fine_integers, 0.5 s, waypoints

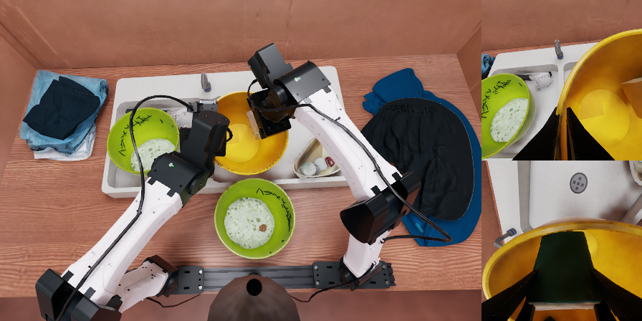R 367 -18 250, 24 26 -93, -90 -31 -32, 55. L 348 118 267, 79 5 -61, -3 -99 -12, 6. Camera 3 19 887, 38 2 -93, -3 -100 -4
36652,-1791,25026,-22875,15833,-792,5454,34839,11816,26660,-27305,1252,-13474,569

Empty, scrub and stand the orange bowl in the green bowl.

31666,-3559,24646,-23841,17008,1052,1424,34848,11891,26625,-27166,1170,-13458,0
